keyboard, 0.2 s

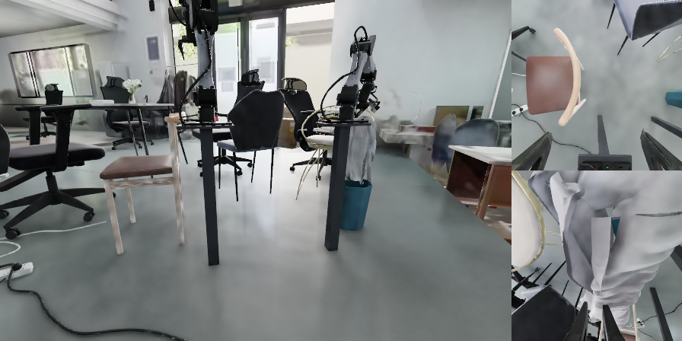R 608 70 1488, -19 96 21, -1 21 -98, 13. L -297 -216 1260, -9 88 46, 98 -1 21, 92. Camera 745, 0 27 96, 100 0 0

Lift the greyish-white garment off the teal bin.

R> a3 r28 w1 x13
